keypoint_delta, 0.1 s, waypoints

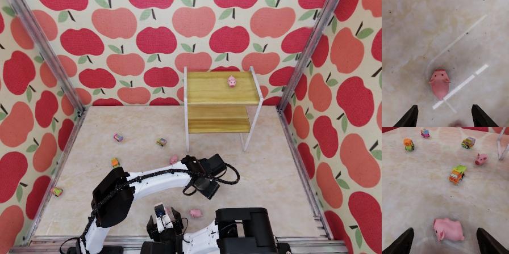R -111 842 243, -32 45 83, 93 -1 36, 80. L 60 821 347, 21 96 20, 78 -4 -63, 68. Camera 890, 0 78 63, 100 0 0

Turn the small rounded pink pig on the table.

R499500500496498499505499501 L499500503501501512491494515
